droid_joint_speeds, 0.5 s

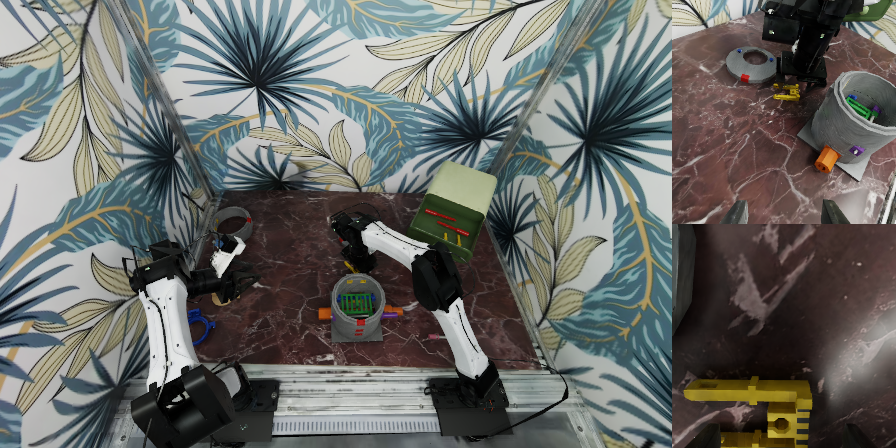R joints 38 137 115 -67 8 88, 383 -36 30, 10 -10 -99, -76 -64 -1, 66. L joints 29 67 63 -77 60 69, 239 266 253, 45 -74 -50, -78 -60 19, 40. Camera -99 68 890, 61 -2 -79, -1 -100 2

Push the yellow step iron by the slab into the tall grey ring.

[-0.04, -0.16, -0.12, 0.05, -0.10, -1.08, 0.24, 0.00, 0.00, 0.00, 0.00, 0.00, 0.00, 0.55]
